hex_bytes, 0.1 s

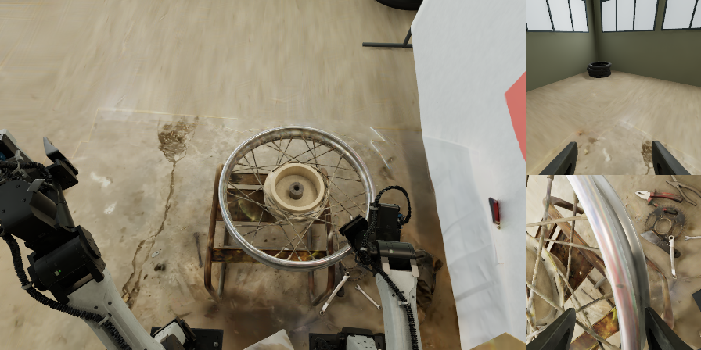R 244 837 279, -7 88 47, 58 42 -70, 62. L -424 484 319, -54 1 84, 84 1 54, 65. Camera 1316, 0 87 49, 100 0 0

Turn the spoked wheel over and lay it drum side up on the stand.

80280F7927FA7F88045368008008008008008004C5
